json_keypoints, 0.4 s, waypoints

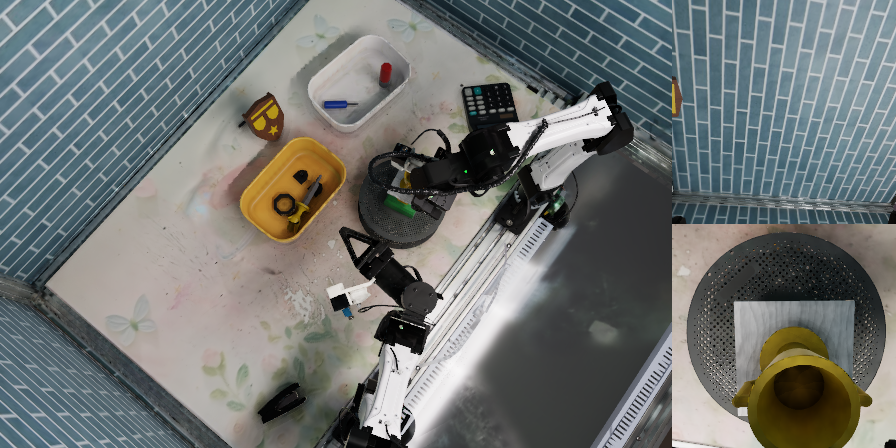R 184 -97 209, 32 6 -94, 19 -98 0, 88. L 235 101 297, 99 -8 7, -5 18 98, 90. Camera 72 344 1417, 17 -21 -96, -79 -62 0
{"right": {"points": [145.6, -104.5, 322.2, 174.2, -44.2, 208.8, 194.5, -150.1, 208.9]}, "left": {"points": [115.3, 110.7, 288.8, 232.0, 110.6, 350.9, 237.3, 90.5, 242.4]}}

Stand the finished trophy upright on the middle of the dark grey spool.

{"right": {"points": [128.1, -112.3, 365.8, 160.2, -53.5, 252.5, 178.4, -159.9, 253.9]}, "left": {"points": [115.3, 110.8, 289.0, 231.9, 110.7, 351.4, 237.3, 90.4, 242.3]}}
